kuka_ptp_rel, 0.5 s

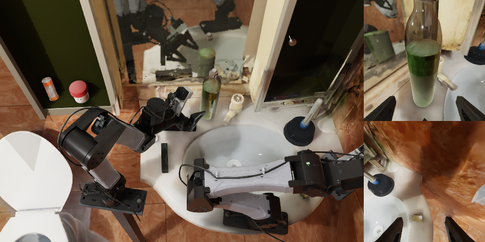R joints -83 38 55 -64 -24 -24, 97 -406 251, 49 -56 -67, -75 -67 0, 58. L joints -29 86 20 53 14 0, 319 11 133, 70 -67 -24, -68 -73 4, 83. Camera -271 -38 1051, 49 8 -87, 15 -99 0

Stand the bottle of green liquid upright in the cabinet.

R: GRIP(58.1)
L: PTP_REL {A1 -0.16, A2 0.51, A3 -0.06, A4 0.88, A5 -0.41, A6 -0.29}
L: GRIP(84.1)
